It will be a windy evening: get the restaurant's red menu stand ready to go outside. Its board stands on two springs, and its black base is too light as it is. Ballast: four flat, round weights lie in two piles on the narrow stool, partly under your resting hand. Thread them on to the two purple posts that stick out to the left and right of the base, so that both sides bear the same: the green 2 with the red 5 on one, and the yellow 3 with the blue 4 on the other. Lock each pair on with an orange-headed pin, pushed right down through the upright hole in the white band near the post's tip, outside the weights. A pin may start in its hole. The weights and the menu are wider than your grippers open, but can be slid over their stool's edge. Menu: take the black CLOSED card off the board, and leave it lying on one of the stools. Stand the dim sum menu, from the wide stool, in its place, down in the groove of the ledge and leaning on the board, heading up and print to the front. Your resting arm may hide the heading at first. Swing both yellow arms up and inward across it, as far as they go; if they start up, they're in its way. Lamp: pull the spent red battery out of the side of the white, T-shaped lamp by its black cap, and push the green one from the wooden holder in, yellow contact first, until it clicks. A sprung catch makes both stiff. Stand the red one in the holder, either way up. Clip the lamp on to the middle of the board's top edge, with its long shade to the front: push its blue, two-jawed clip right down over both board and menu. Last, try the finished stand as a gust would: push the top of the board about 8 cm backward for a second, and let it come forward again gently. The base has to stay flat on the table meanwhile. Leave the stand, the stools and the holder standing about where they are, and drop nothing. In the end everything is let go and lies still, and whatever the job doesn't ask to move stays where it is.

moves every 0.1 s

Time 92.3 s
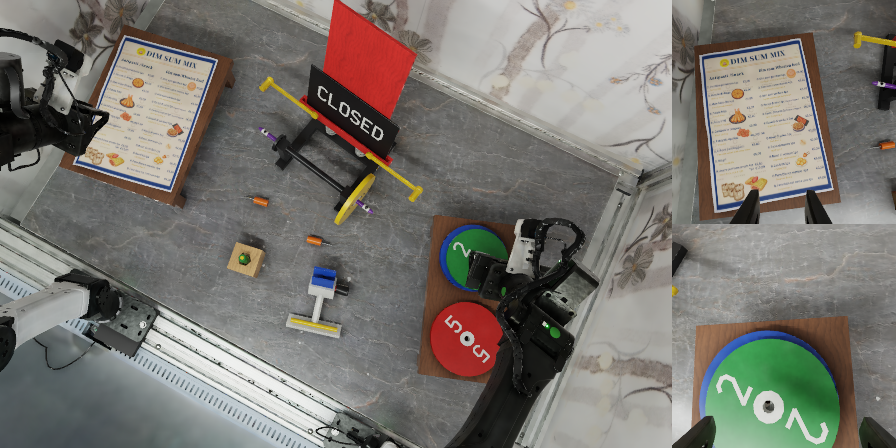C580 R571721274498584554598512485088 L403686330527582550589499454029

R503506504503497501500
R503508504504497500500
R503510504503497501500
R502509504503497501500
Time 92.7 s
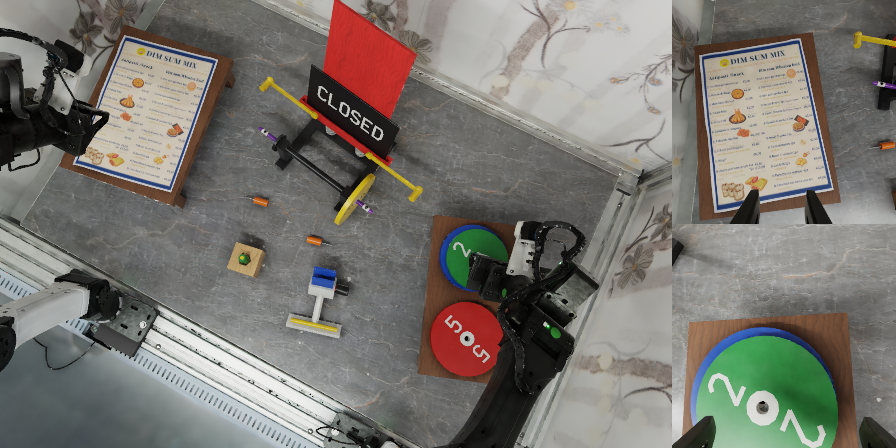C580 R571723274497584554598513486088 L403686330527582550589499454029

R502504505503497500500
R501502505504497500500
R501501505503497500500
R500501505503498500500
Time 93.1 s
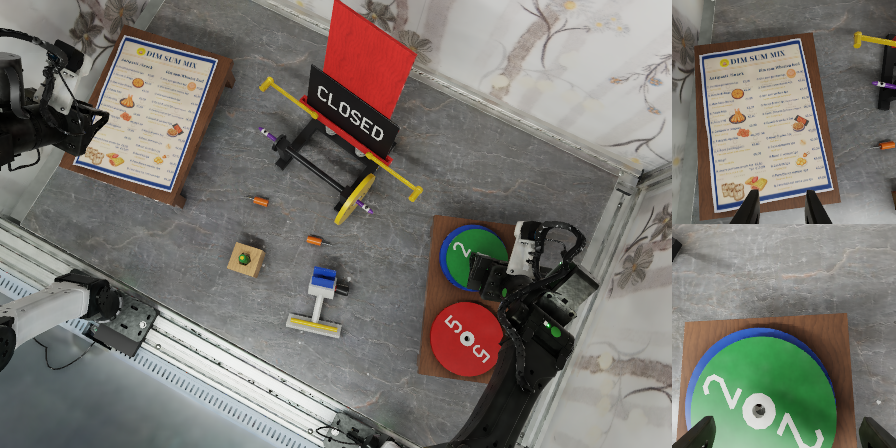C580 R572724274497584555598513486088 L403686330527582550589499454029

R500500504503498501500
R500500504503498501500
R500501502
hold
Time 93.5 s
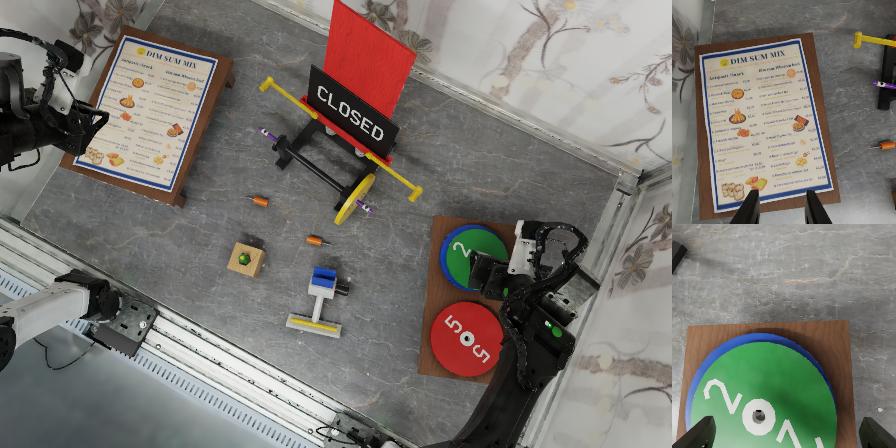C580 R572724275496582557598513488088 L403686330527582550589499454029

hold
hold
hold
hold
R501504501500500499500
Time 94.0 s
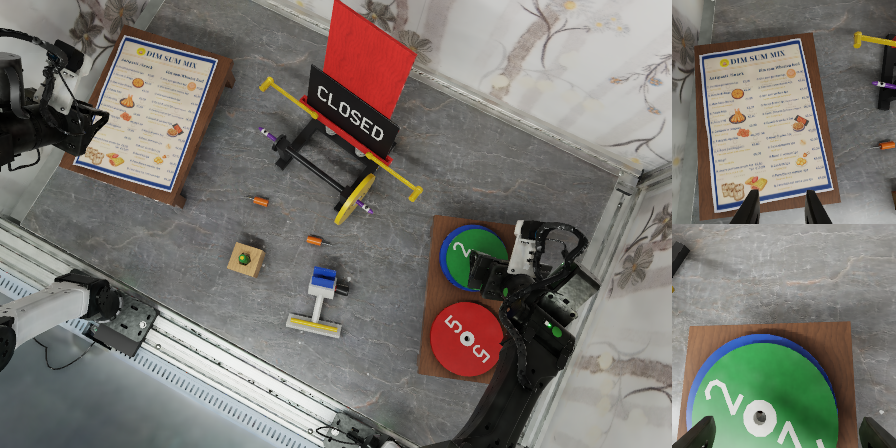C580 R572724275495582557598514489088 L403686330527582550589499454029

R502508502
R500513501
R499515500
R499510500
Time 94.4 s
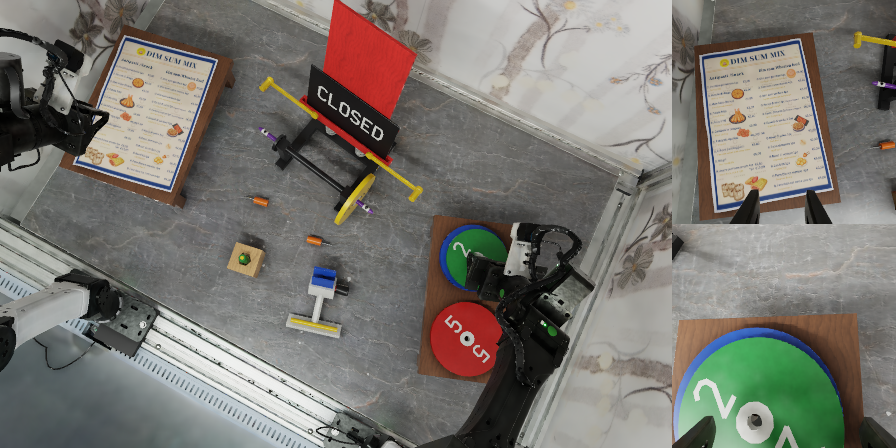C580 R571729274495582557598514489088 L403686330527582550589499454029

R500503502
R503498504500501499500
R504497504500502499500
R495498504
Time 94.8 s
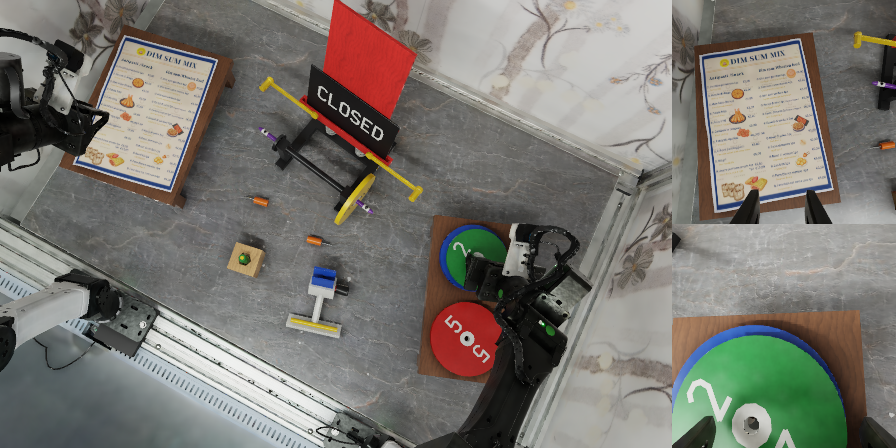C580 R571730275495582557598514489088 L403686330527582550589499454029

R486496505
R480496505
R474494505
R471490505
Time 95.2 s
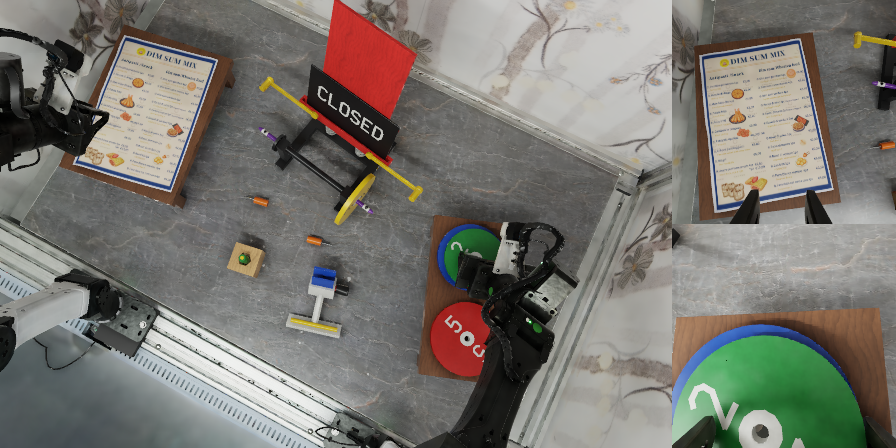C580 R567732275497583556598512488088 L403686330527582550589499454029

R466490505
R464491505501500501500
R465491504501499501500
R474492501500500502500
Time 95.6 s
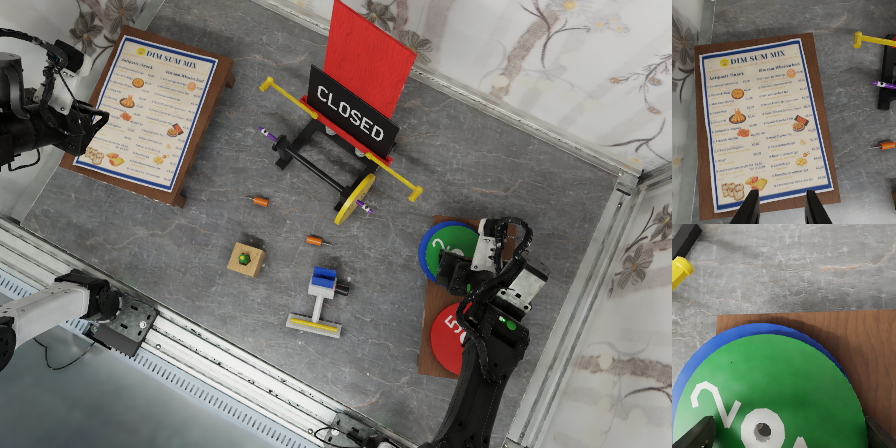C580 R558731277496583556599512489088 L403686330527582550589499454029

R482493499
R493485498
R500477496
R500465498
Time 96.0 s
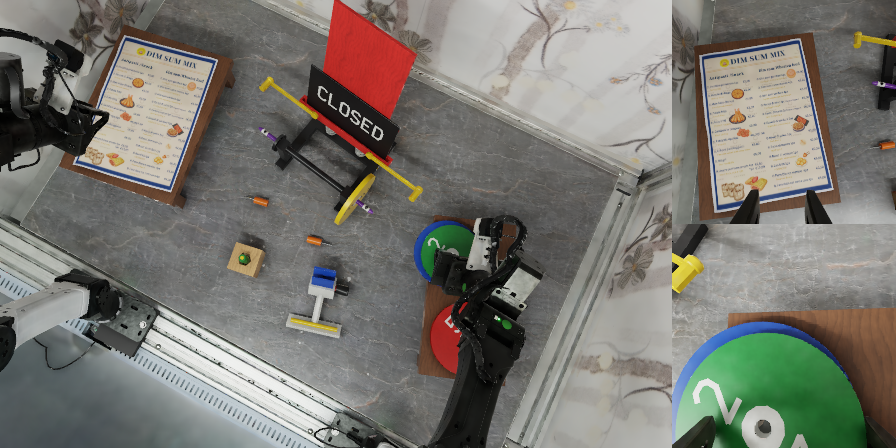C580 R557730277495583555599513489088 L403686330527582550589499454029

R500453500502501500500
R499458501
R498470498
R497483496
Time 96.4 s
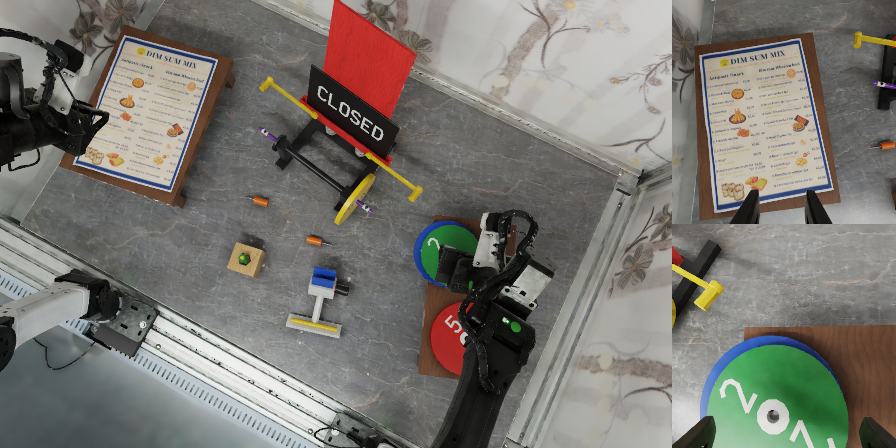C580 R557723277495583556599513489088 L403686330527582550589499454029

R498487497
R499486499
R500486501
R501488502
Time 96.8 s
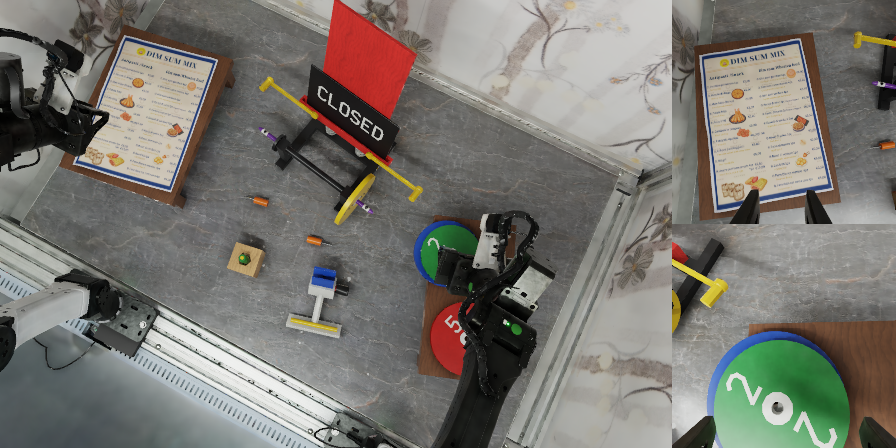C580 R557721277495583556599513489088 L403686330527582550589499454029

R501493501
hold
hold
hold
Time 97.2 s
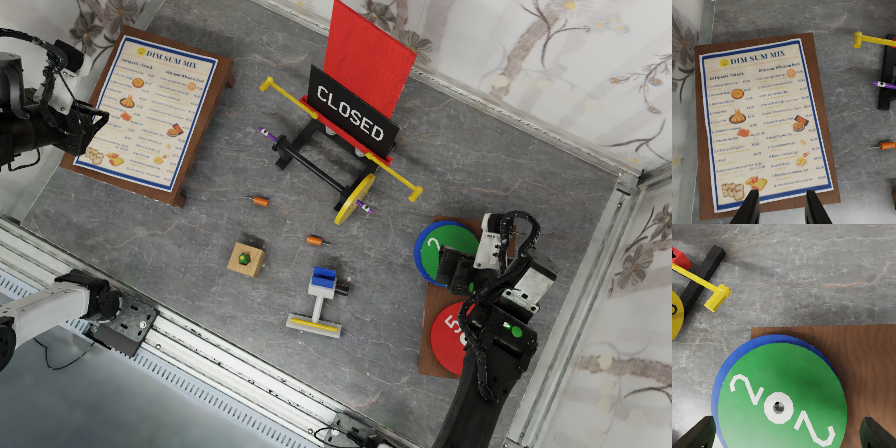C580 R557719277496582557599513489088 L403686330527582550589499454029

hold
R502505501
R503510502
R503515502
R504519502
R504524500
R504525500
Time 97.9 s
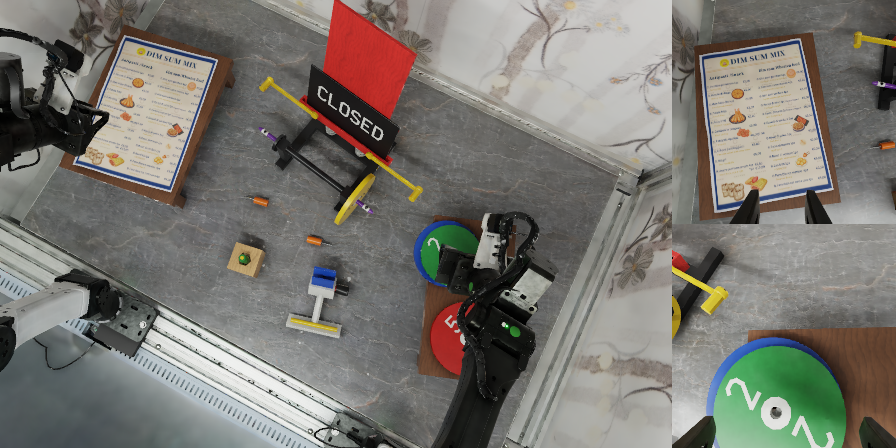C580 R557720277496581558599512489088 L403686330527582550589499454029

R504525500
R504524500
R503524499
R503524499
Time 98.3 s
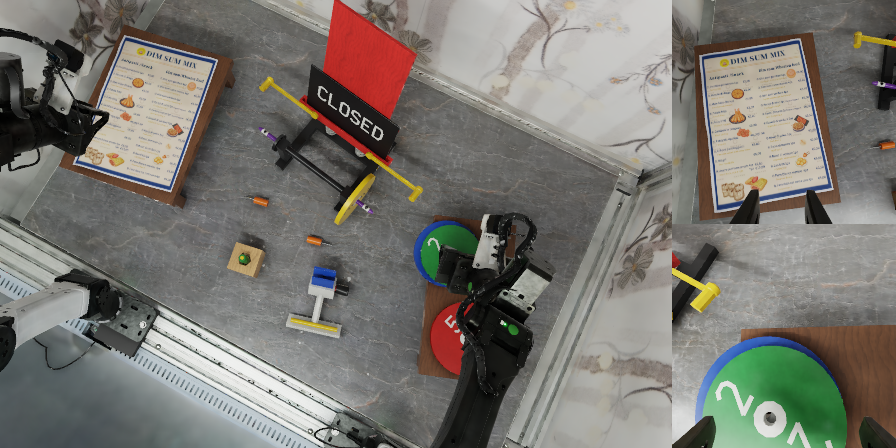C580 R558723278497581558599512488088 L403686330527582550589499454029

R503523498
R503520498
R502517498
R501515499
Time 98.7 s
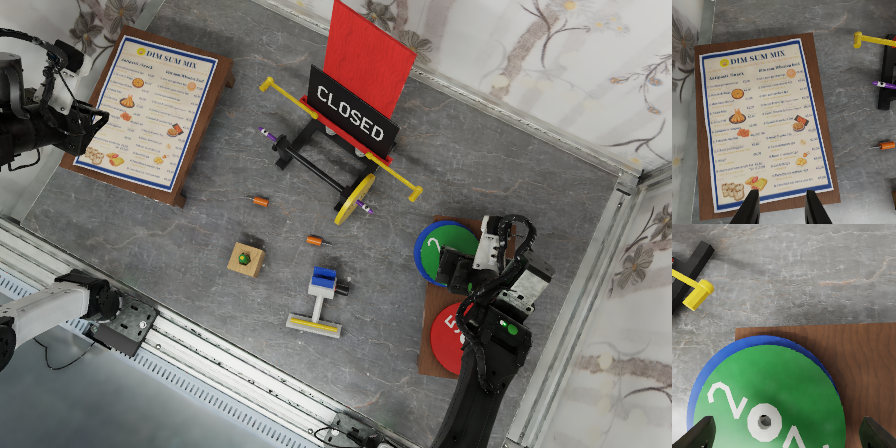C580 R558725278497581558599512488088 L403686330527582550589499454029

R500516498498499502500
R500514498498499502500
R500508499
hold
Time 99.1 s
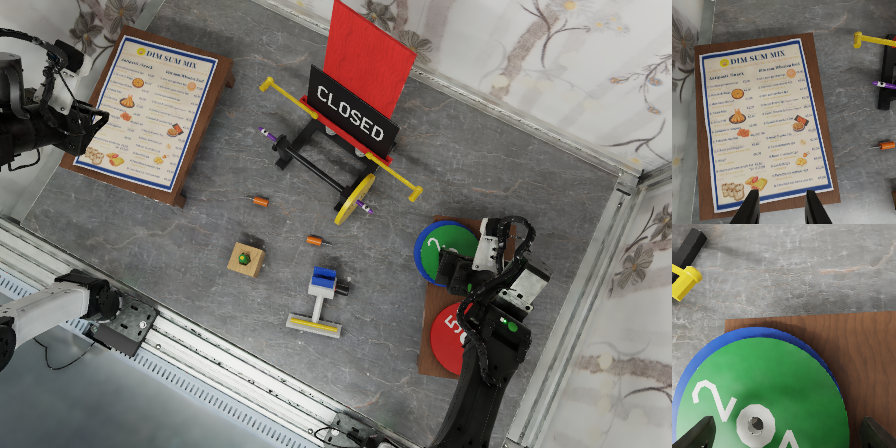C580 R559729277496582557598514488088 L403686330527582550589499454029

hold
hold
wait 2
R496500500
R493500501
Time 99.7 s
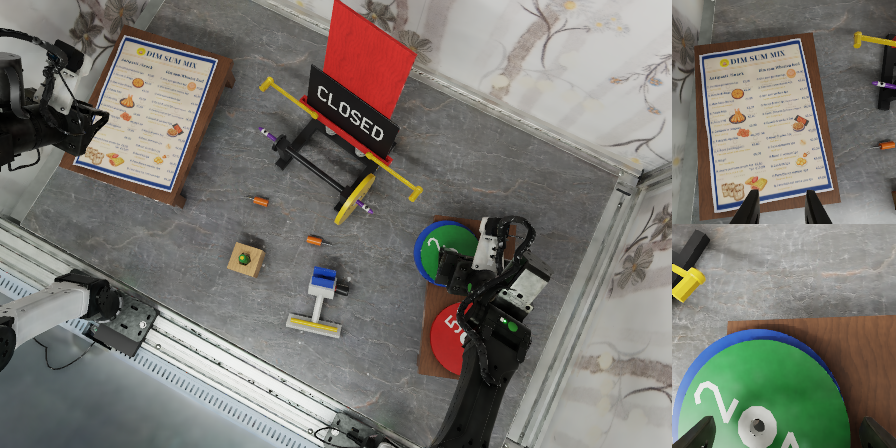C580 R559729277495582557598514489088 L403686330527582550589499454029

R491500501
R490499502
R489497502
R490496502
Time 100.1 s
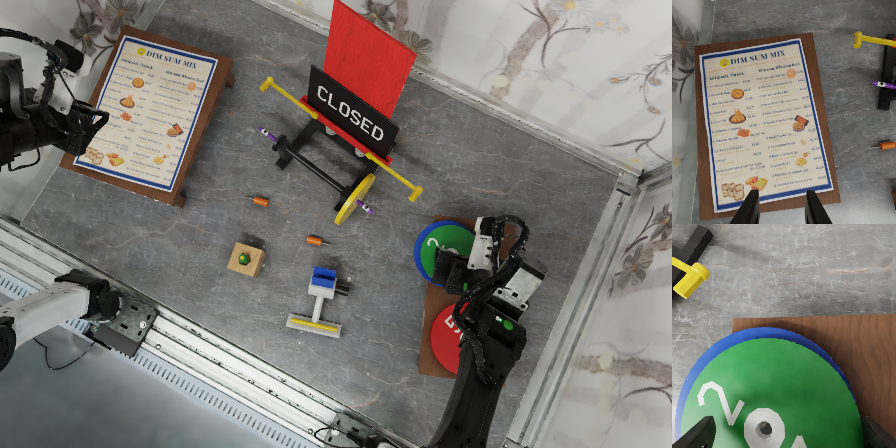C580 R557730278495582557599513489088 L403686330527582550589499454029

R488496501
R485496500
R486496500
R490496498
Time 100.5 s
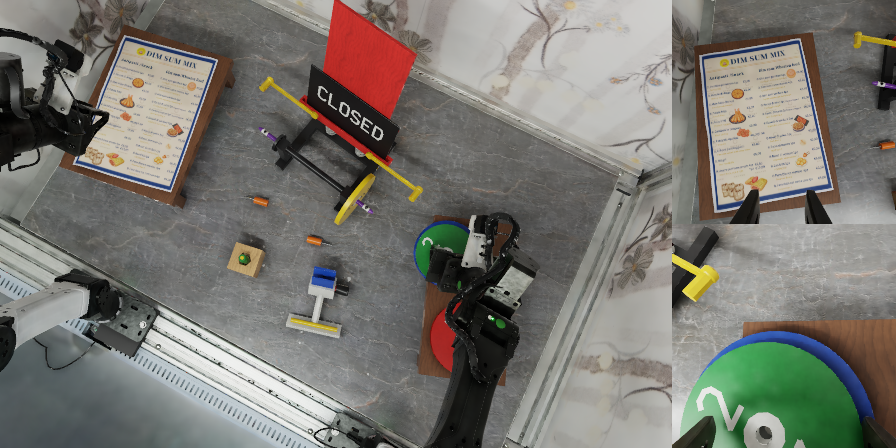C580 R555730278495582557599513490088 L403686330527582550589499454029

R494496497
R494496497
R495496497
R494496497
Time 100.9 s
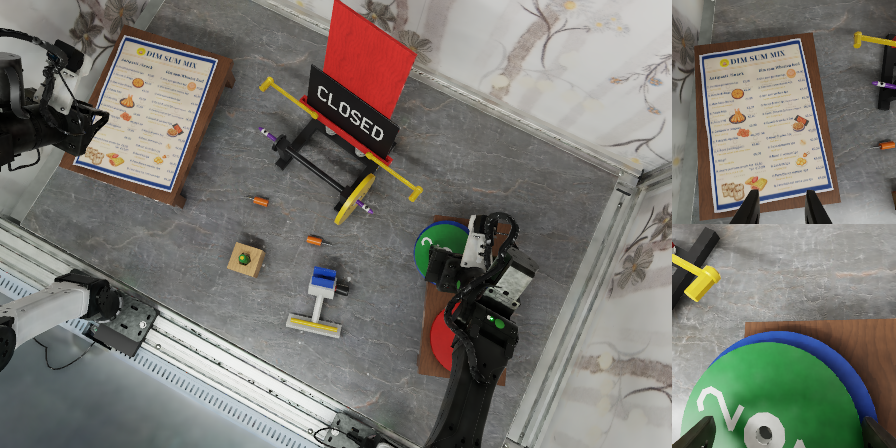C580 R554730278495582557599513489088 L403686330527582550589499454029

R495496497
R497497498
R500498499
hold
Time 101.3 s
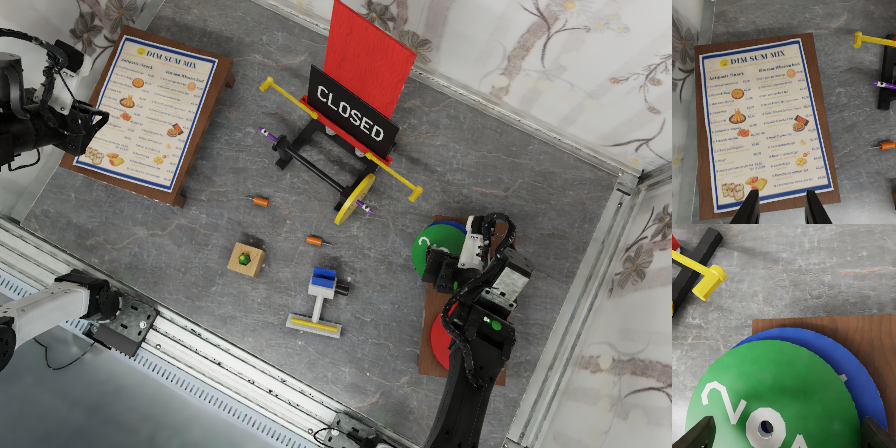C580 R553729278495582557598514488088 L403686330527582550589499454029

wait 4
R498498501
R495498502
R491498502
R488499502
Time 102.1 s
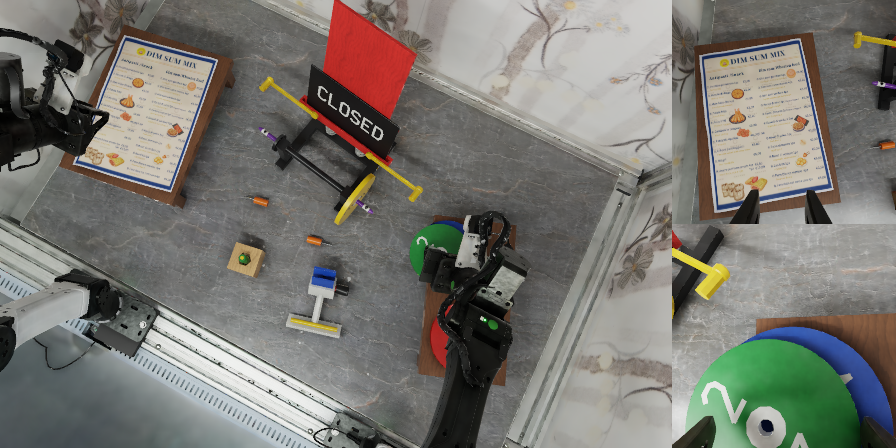C580 R551729278496582556598513488088 L403686330527582550589499454029

R487500502
R487500503
R491501502500500501500
R494502500
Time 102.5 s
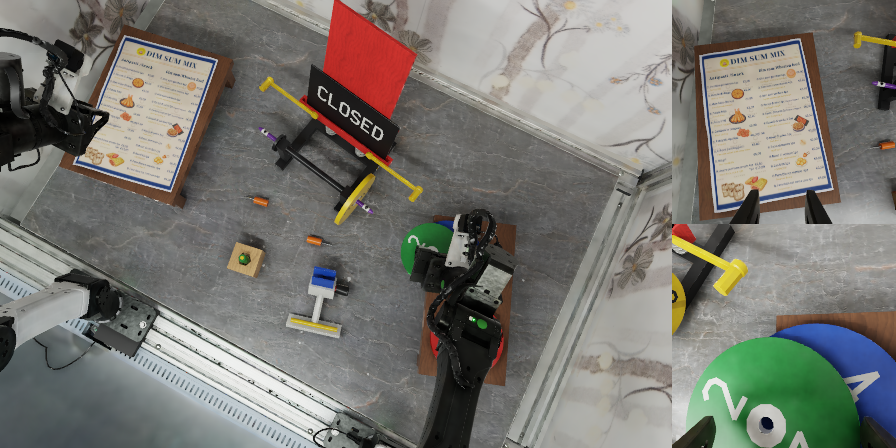C580 R548729278495583556598513489088 L403686330527582550589499454029

R503493499
R508485498500501501500
R509472500
R508461503503501500500
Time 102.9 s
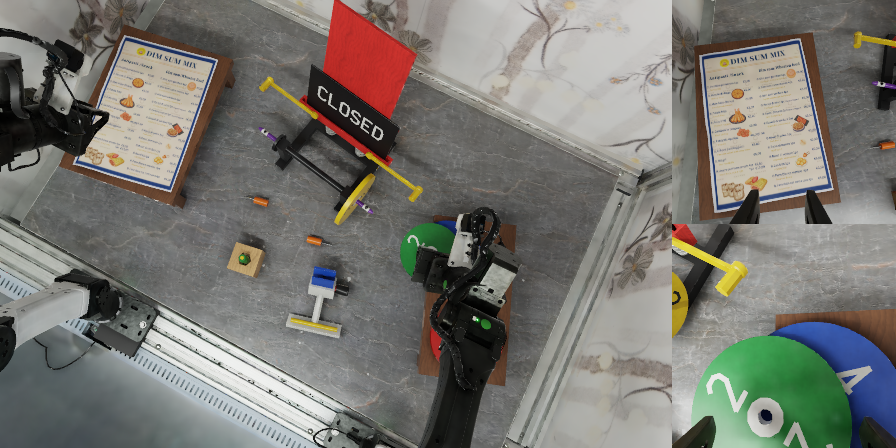C580 R548725278495583555598514488088 L403686330527582550589499454029

R505468503503500499500
R502482500
R502495498
R502499500
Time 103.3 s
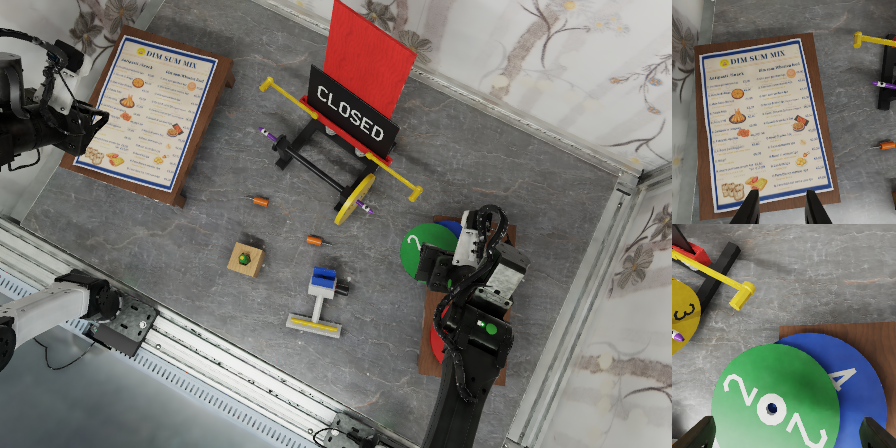C580 R549719278496583556598513488088 L403686330527582550589499454029

R503497502
R504497503
R503497503
R501500502
